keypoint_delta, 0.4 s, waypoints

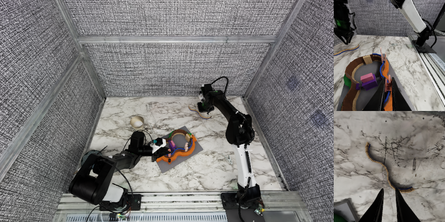R 248 809 675, -6 94 34, 99 0 16, 22. L 5 762 351, 96 27 11, 12 -1 -99, 12. Camera 880, 0 77 64, 100 0 0

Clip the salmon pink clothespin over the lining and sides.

R500500500504500501496500500 L500504498499498512502497488
